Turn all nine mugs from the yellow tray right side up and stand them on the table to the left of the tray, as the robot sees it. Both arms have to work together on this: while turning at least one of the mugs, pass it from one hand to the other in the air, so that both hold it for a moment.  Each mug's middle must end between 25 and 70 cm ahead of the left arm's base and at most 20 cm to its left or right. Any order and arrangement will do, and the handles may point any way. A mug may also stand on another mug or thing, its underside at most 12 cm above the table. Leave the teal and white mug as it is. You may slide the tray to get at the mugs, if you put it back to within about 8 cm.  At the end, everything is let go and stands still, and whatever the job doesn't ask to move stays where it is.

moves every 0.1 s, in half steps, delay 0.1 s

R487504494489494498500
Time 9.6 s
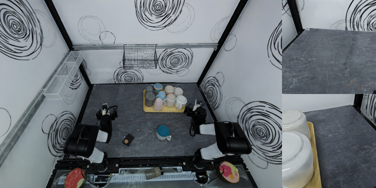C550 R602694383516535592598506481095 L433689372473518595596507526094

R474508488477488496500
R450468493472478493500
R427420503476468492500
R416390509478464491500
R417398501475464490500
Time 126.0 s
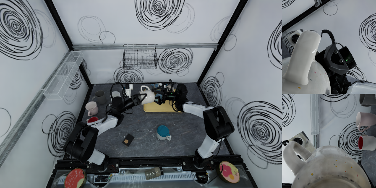C550 R521649377401498510498600507095 L506644369586487550516414451011

R567526484519494487500 L447512490500494517490
R559558493520496478500 L445504488504492524490
R562582505519500472500 L430504489503490531490
R569586513518502468500 L423512494500486536490
R548564504510498475500 L447506494501492527490
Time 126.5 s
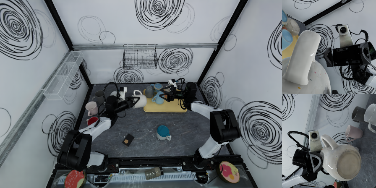C550 R533651381401503516508595530095 L495653369583507556532412464011

R546562502512496474500 L448508498500492530490
R548574502511498472500 L444500504501492532490
R539568496503496478500 L451478507509494524490
R546578502503500478500 L446476509510492526490
R549586506502500476500 L444484510505492530490
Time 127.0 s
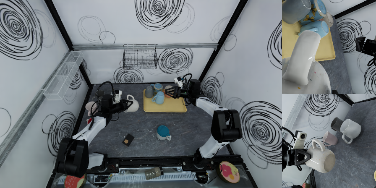C550 R543655387404514524525582551095 L483665369575532558551416480011

R558590513507502474500 L430496513500488536490
R564588517511504472500 L423500517497486539490
R562586513514504474500 L423510517494486541490
R558582513516504473500 L423520517490486542490
R559576517518504474500 L421530518485486542490
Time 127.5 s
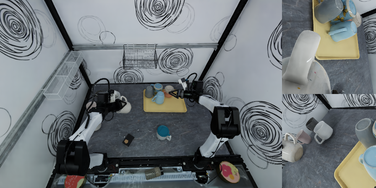C550 R556666395411526536545561566095 L469671370558556559571430496011

R559570521521504475500 L419532517484486542490
R560568523523504477500 L418530519484484542490
R558564526526504478500 L418528519485484542490
R558564524526504478500 L416528520485484542490
R559566521526504478500 L415528518484484542490
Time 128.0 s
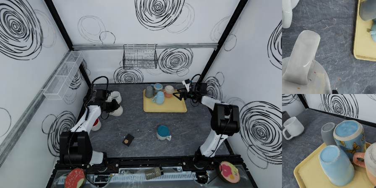C550 R569673405420531551559530575095 L455681371536578551586451515011

R560574519522504479500 L411530520482484543490
R559584515520506480500 L408532521480482545490
R537576501507502489500 L430516517489486534490
R535582498503502490500 L433518520486486533490
R540582500503504490500 L434520524485484533490
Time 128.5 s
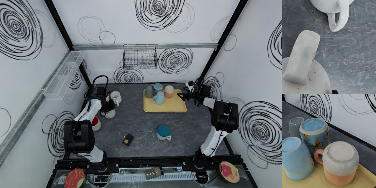C550 R580679412428529563566503575095 L443690373515590540592472528011

R532594501495504493500 L443528548485482533490
R519600499487504498500 L455530557486484531490
R501592496481500505500 L469524554489486528490
R485576493477498508500 L482516545493490522490
R477564489477496508500 L489510534497492516490
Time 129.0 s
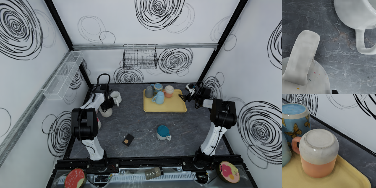C550 R587689417435529570570490570095 L437698382498596528593492535011

R471554489476494511500 L490508525498492511490
R468550488476494511500 L487508522500492511490
R470548488474494511500 L489504521502492510490
R476546486475494513500 L490500519502494510490
R479544484475494513500 L491500516503494508490
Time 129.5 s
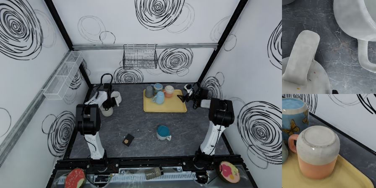C550 R585691419435529570570488570095 L437702385495597525593496536011

R480544482473496514500 L490502512505494507490
R480544482473496514500 L488506509505494507490
R480544480473494514500 L488506509505494507490
R482544479473494514500 L488506507503496508490
R482544479473494514500 L489506504500496506490
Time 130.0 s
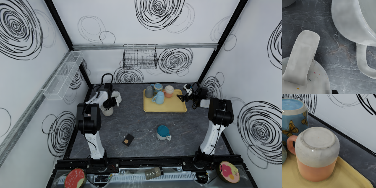C550 R584692420435529570570488570095 L437702386495596526593495536011

R482542479473494514500 L488506502500496506490
R481542477473494514500 L488504502500496506490
R483540476474494511500 L488502502502494506490
R485530478478494510500 L491500503502496506490
R489522483484496508500 L492500503502496506490
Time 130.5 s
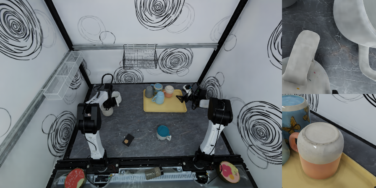C550 R583695419434531568570494571095 L437703386493596526593497537011

R493514488489496504500 L494502500
R497510491494498502500
R498504494
hold
hold
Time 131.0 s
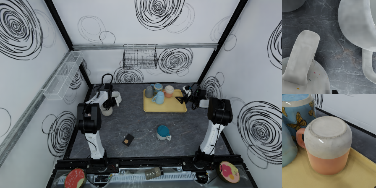C550 R582697417431533565569501572095 L435703387491596526592498539010

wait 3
R494504513502502499500 L501502502
R486506526502504499500 L501504502
R467516544 L500508500
R457520563504506499500 L500512500
R463512561506508498500 L499512498
R461512563506508498500 L500508500498500501530
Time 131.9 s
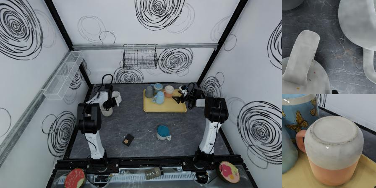C550 R573702422429534562567503574095 L436704386491596527592498538010

R462512565506508498500 L500508500498500501530
R474506558508508497500 L501508497497500499523
R473508555506508498500 L502510495
R473508555506508498500 L504510494
R469506556506508498500 L503508490493502498500
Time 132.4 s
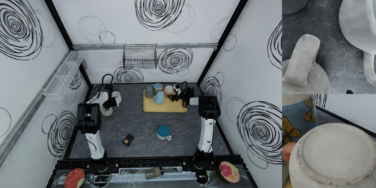C550 R565706431430534563567502574095 L435704387489595528592499539040

R468508548506506498500 L504504488492502496500
R482502532504506499500 L503476486490502497500
R496498523504506499500 L503454486490502497500
R502494516504506499500 L503450490495500498500
R504494516504506499500 L502450495
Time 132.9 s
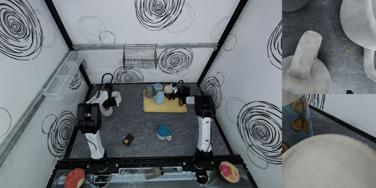C550 R561708435430534563567501574095 L435700387489596526592500539040

R504494516504506499500 L503454490
R504494516504506499500 L502448495
R505494513 L503450497501502497500
R506494511 L504458492
R505494507 L504462492
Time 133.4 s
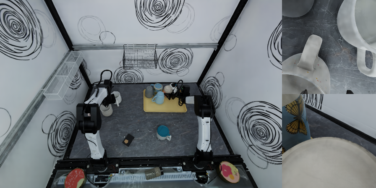C550 R561708436431534564568500573095 L435696387489596525592500539040

R504496505 L503458497
R503496503 L504454499
L504458499
L502462495
L502470495
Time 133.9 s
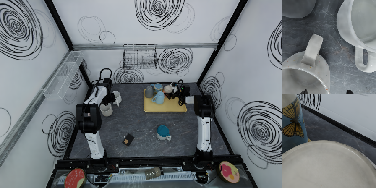C550 R561707437432533565569499572095 L435691388489596525592500539040

L504476494
L504480494
L502478495
L503478497
L503478497
